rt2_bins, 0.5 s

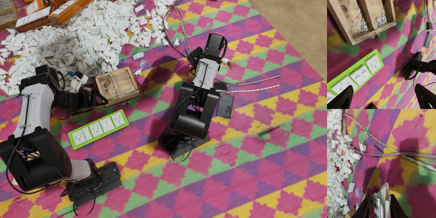R 260 -376 126, 67 -15 -73, -73 -32 -60, 30. L 223 72 151, -6 -61 -79, -35 -73 59, 93. Camera -197 4 864, 38 -19 -91, -45 -90 1

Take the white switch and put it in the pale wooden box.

0 127 177 138 140 100 159 215 134 119 137 121 172 171 0
